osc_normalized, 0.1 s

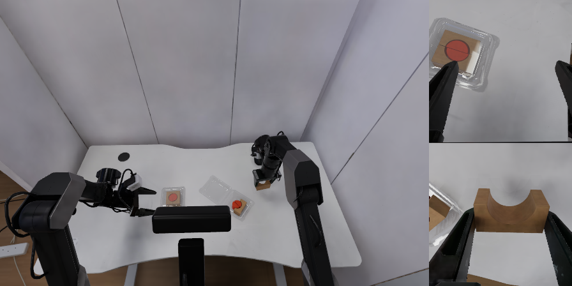R 430 -242 83, -1 3 -100, 22 -97 -3, 59. L 324 190 133, 16 -85 -50, -92 -31 23, 88. Camera -46 -36 891, 66 0 -75, 0 -100 0

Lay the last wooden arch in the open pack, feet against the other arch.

[-0.009, 0.021, 0.001, -0.002, 0.003, -0.105, -0.14, 0.000, 0.000, 0.000, 0.000, 0.000, 0.000, -0.92]
